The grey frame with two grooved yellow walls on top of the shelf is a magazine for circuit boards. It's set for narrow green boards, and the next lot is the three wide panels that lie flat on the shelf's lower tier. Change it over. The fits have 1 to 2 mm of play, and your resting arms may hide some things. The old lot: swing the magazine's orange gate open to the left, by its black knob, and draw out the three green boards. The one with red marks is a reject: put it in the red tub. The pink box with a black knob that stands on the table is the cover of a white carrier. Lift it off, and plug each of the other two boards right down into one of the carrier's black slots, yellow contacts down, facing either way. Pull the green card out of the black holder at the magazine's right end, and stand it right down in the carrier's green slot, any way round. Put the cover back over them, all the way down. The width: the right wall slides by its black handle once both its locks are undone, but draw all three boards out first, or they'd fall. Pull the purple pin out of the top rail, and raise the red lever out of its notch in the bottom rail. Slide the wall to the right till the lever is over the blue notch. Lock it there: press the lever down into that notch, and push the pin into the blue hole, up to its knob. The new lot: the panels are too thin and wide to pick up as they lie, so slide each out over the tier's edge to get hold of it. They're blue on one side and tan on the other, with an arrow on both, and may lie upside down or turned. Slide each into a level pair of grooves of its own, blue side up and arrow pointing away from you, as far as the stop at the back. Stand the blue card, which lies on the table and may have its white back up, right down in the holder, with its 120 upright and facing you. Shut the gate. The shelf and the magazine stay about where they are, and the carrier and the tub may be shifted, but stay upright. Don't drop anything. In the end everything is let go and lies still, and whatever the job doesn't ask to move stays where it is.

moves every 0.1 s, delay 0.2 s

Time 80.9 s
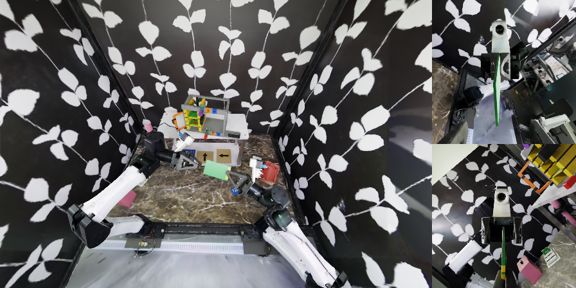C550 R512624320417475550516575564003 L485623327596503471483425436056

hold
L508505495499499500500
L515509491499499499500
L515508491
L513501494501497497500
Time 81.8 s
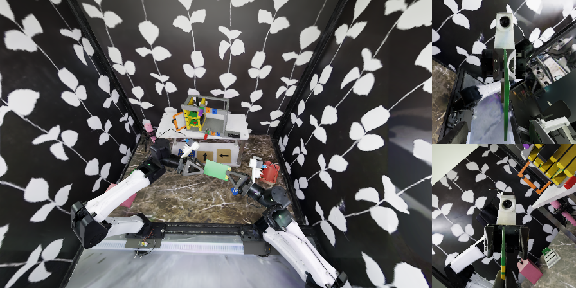C550 R512624320417475550516575564003 L492628324595502470483423439056

L504494499502498498500
L505496499
L507497498
L508497498
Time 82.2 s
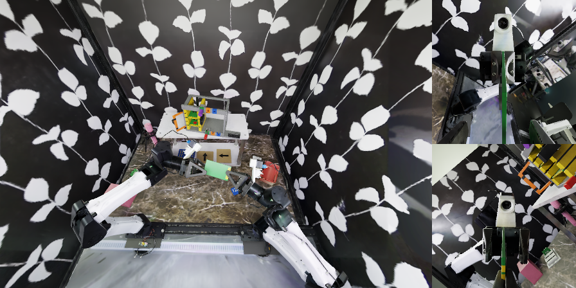C550 R512624320417475550516575564003 L494628323596501472482424438056

L506497500
L504497502
L502497504
L502497503
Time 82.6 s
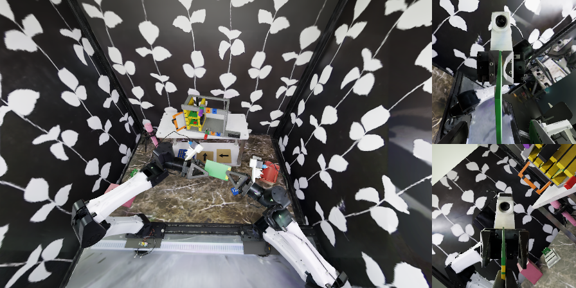C550 R512624320417475550516575564003 L496628321596501471482424438056

L501496503
L501496502
L501496502
L500495501
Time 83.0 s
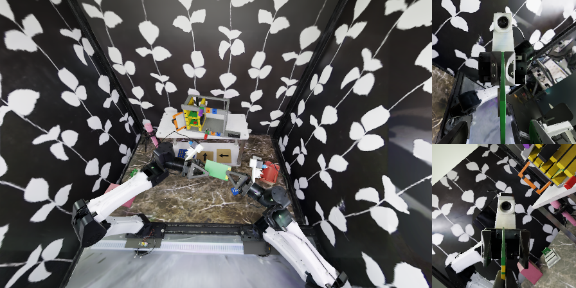C550 R512624320417475550516575564003 L496628322596501472483424438056

L500495501
L500496500
hold
hold
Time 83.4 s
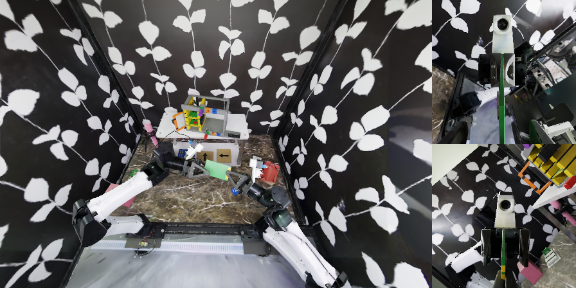C550 R512624320417475550516575564003 L496627322596501472482424437056

hold
L500500500500499500460
L500500500500499500460
L500500500500500500463
